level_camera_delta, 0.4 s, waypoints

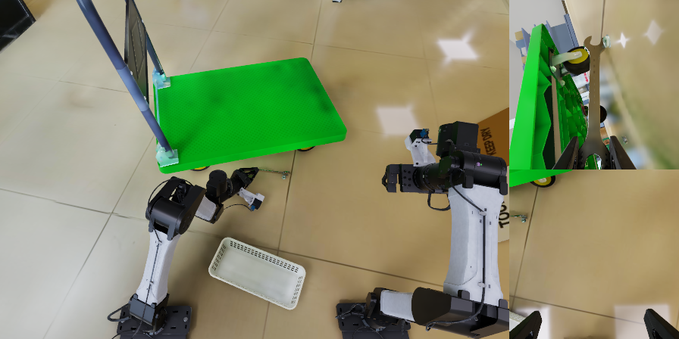R 390 624 384, -2 89 45, 100 3 -1, 95. L 7 877 576, 72 16 67, -30 95 9, 30. Camera 931, 1 83 56, 100 -1 0

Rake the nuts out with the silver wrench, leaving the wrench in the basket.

R500500500 L499493452503504499470
